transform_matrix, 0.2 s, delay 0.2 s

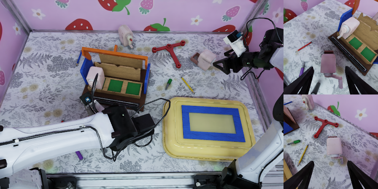R 480 -371 114, 56 50 -66, 66 -75 -1, 80. L 210 124 131, 56 45 -70, 63 -78 1, 73. Camera 0 -3 696, 47 -3 -88, -2 -100 3
right matrix: 0.502 0.657 0.562 0.480 0.425 -0.753 0.502 -0.371 0.753 -0.013 -0.658 0.114; gripper: 0.080
left matrix: 0.536 0.629 0.564 0.210 0.444 -0.778 0.445 0.124 0.718 0.011 -0.696 0.131; gripper: 0.073

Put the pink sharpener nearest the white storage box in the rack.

right matrix: 0.435 0.702 0.563 0.493 0.443 -0.712 0.545 -0.380 0.784 0.012 -0.621 0.102; gripper: 0.079
left matrix: 0.536 0.629 0.563 0.210 0.443 -0.778 0.446 0.125 0.719 0.010 -0.695 0.131; gripper: 0.074
